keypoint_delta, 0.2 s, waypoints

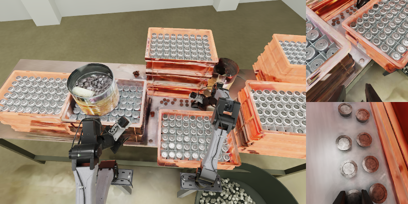R 279 953 611, -63 74 24, 26 -9 96, 22. L -113 694 288, 58 64 51, 66 1 -75, 26. Camera 969, 1 83 55, 100 -1 0

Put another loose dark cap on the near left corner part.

R500490498502500508497502491 L500500500503500497497500503
